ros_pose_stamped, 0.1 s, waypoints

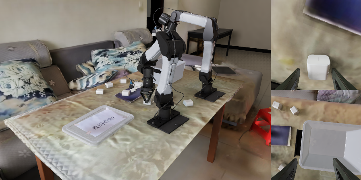R 352 -181 267, 41 10 -91, 20 -98 -2, 73. L 176 157 33, -2 2 -100, 48 -88 -2, 64. Camera -533 988 553, 64 -66 -39, -71 -70 0
right_pose: {position: {x: 0.3523, y: -0.1806, z: 0.2668}, orientation: {x: -0.971, y: -0.098, z: -0.215, w: 0.030}}
right_gripper: {position: 0.0733}
left_pose: {position: {x: 0.1765, y: 0.1570, z: 0.0326}, orientation: {x: -0.968, y: -0.249, z: 0.008, w: 0.010}}
left_gripper: {position: 0.0645}

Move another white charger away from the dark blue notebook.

right_pose: {position: {x: 0.3732, y: -0.1431, z: 0.2557}, orientation: {x: -0.970, y: -0.102, z: -0.221, w: 0.029}}
right_gripper: {position: 0.0719}
left_pose: {position: {x: 0.1882, y: 0.1557, z: 0.0656}, orientation: {x: -0.967, y: -0.253, z: -0.015, w: -0.008}}
left_gripper: {position: 0.0657}
